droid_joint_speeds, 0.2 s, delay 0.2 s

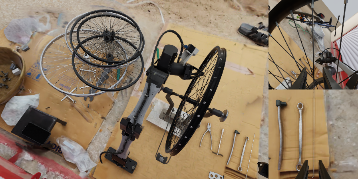R joints -47 115 90 -47 -20 -44, 349 -504 104, 46 1 -89, 0 -100 -1, 20. L joints -2 120 139 -36 65 -29, 500 44 451, 38 -92 -13, -61 -35 71, 32. Camera 52 143 1040, 36 19 -91, 47 -88 0

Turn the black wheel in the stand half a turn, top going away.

[0.00, 0.00, 0.00, 0.00, 0.00, 0.00, 0.78, 0.04, 0.03, 0.09, -0.05, 0.02, 0.01, 0.65]
